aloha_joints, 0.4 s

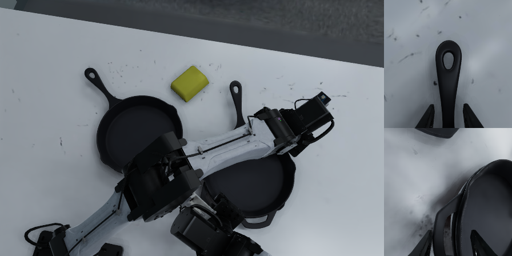R joints 66 67 23 -22 30 0, 168 -58 41, 59 12 -80, 71 -54 45, 51. L joints -52 139 114 -32 -7 -12, 386 -226 42, 42 -34 -84, -62 -78 1, 37. Camera 58 -25 811, 35 7 -93, 19 -98 0
[-0.904, 2.435, 1.989, -0.562, -0.116, -0.202, 0.39, 1.154, 1.176, 0.409, -0.391, 0.524, 0.008, 0.54]

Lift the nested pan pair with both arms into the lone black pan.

[-0.898, 2.440, 1.999, -0.555, -0.115, -0.183, 0.39, 1.159, 1.176, 0.415, -0.389, 0.495, 0.012, 0.53]
